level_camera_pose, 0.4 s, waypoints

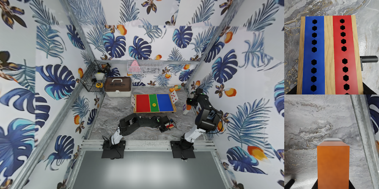R 515 772 497, 9 94 33, 96 0 -28, 29. L 230 864 282, 48 86 15, 29 0 -96, 64. Camera 899, 1 78 63, 100 -1 0
R629693374509594533596500472029 L557716321548586515529500404064

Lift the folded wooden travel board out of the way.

R629693374509594533596500472000 L566718322556581518530500405023
